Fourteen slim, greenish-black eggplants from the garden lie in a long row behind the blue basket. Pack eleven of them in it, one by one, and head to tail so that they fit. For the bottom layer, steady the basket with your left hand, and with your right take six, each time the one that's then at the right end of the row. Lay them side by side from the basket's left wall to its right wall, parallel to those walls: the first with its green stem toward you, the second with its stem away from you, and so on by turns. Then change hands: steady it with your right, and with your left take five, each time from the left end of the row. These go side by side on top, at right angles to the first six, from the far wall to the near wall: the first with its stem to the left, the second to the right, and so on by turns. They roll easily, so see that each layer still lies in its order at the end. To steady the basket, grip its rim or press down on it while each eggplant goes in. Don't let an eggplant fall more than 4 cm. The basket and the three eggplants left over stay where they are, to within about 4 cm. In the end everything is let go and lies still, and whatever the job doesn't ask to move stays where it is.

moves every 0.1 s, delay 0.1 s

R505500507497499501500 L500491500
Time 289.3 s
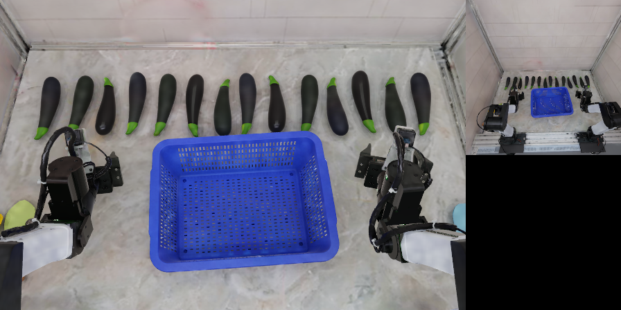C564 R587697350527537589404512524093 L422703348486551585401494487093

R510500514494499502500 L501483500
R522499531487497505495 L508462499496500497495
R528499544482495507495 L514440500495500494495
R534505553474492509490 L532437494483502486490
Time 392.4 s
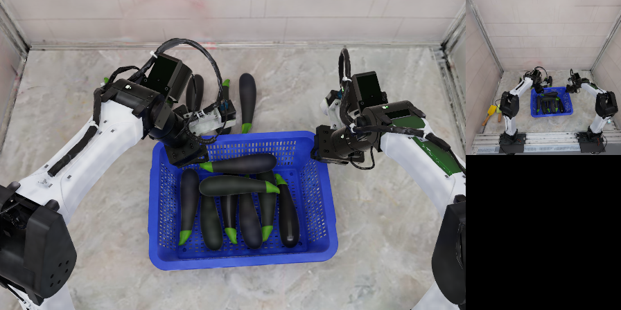C564 R544697346463591519407463494013 L479686347537592517457501590052

L427485546502455501500
L426485550503454501500
L427487553504454501506
L426493555503454501505
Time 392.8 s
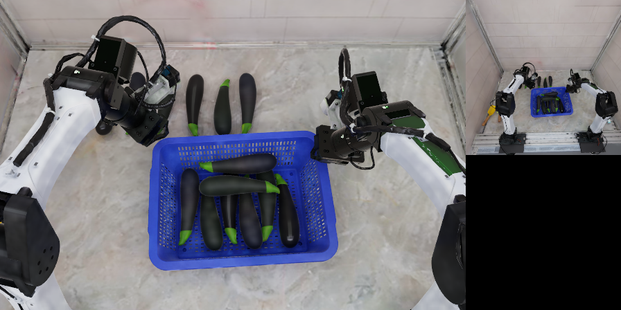C564 R544697346463591519407463495013 L455683361526592531422501563056

L426506553501454501506
L425513552501454501500
L432523546501458502500
L438530542502461502500
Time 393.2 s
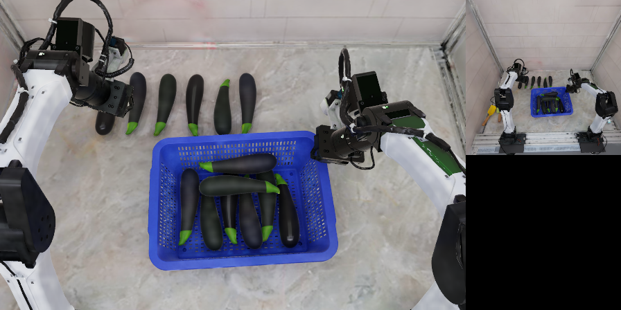C564 R544697346463591519407463495013 L433689376511592537403502524062

L457529530503472502500
L473526521504481503500
L486510514505489503500
L493502510504493503500
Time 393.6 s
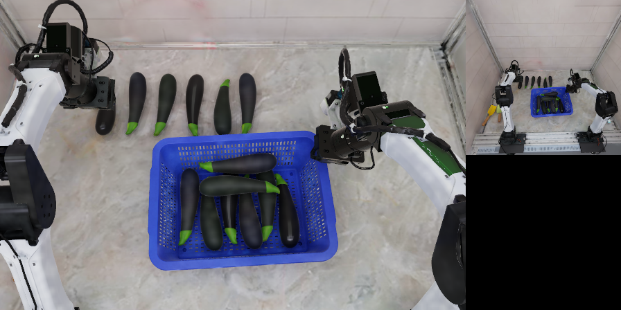C564 R544697346463591519407463495013 L423699382502592538400501503062

L494499507503495503500
L495500505502496502500
L495500504501497502500
L495501503501497502500
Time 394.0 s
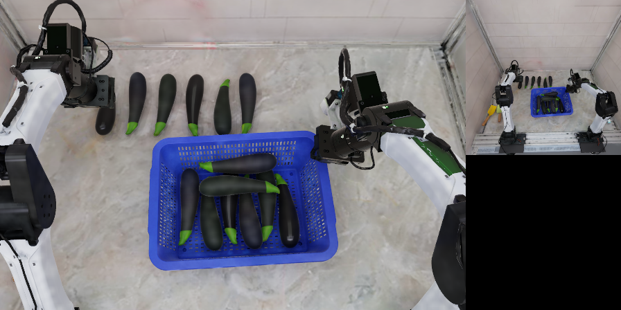C564 R544697346463591519407463495013 L423699383502592540400502502062

L496501502500497502500
L497500502
L498500501
L500498501
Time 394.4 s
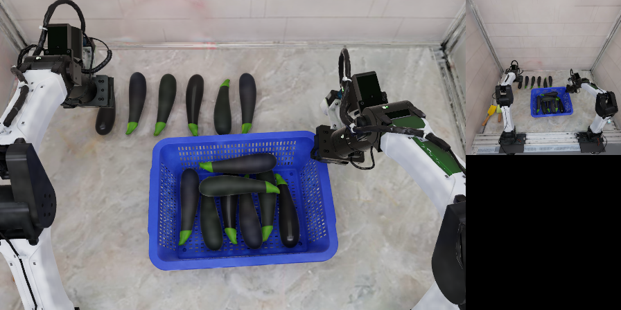C564 R544697346463591519407463495013 L422700383499592540400500499062

L501497501
L501497501
L501497501
L501497501
L501497501
L500498501
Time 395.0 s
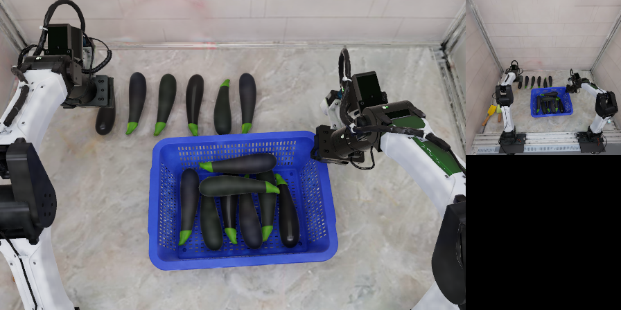C564 R544697346463591519407463495013 L421699384499592540400500499062

hold
hold
hold
hold
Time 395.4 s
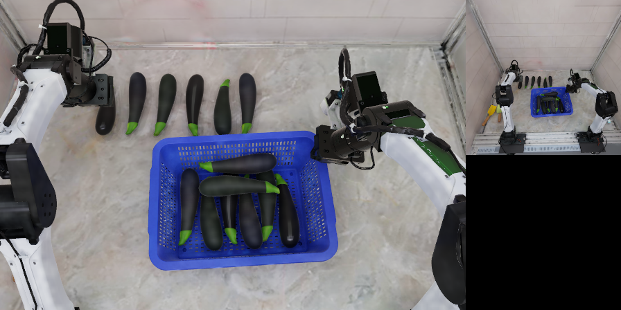C564 R544697346463591519407463495013 L421699384499591541400499499062

L500510501
L500519504
L500537506
L500553506500499500500
L500553502
L500544501
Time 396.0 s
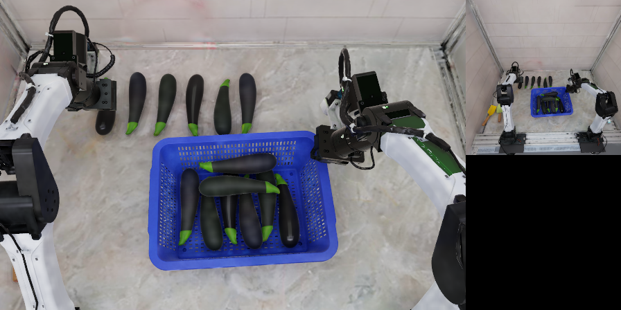C564 R544697346463591519407463495013 L421711385499592539400500498062

L500522504
L499508505503499501500
L499503504502499501495
L499504500501499500495
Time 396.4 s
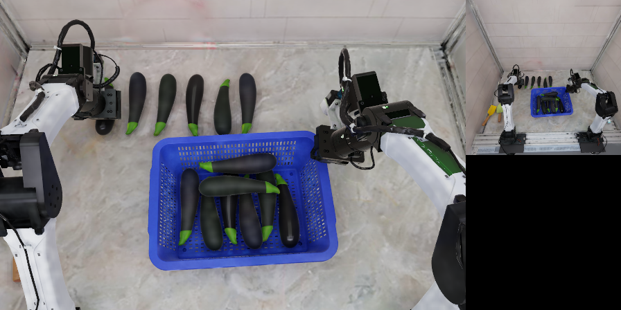C564 R544697346463591519407463495013 L421715386499591540400500498061

L500505499500499500490
L500505499500500500490
L500506497499500500490
L500506497499500500490
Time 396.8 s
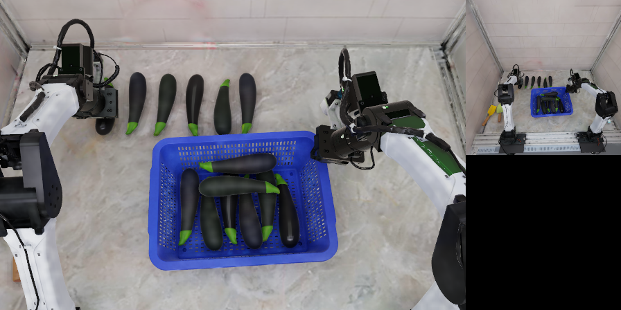C564 R544697346463591519407463495013 L421715386499591542400499498047

L500504497499500500490
L500502498499500500490
L500502499499500500490
L500501499499500500490
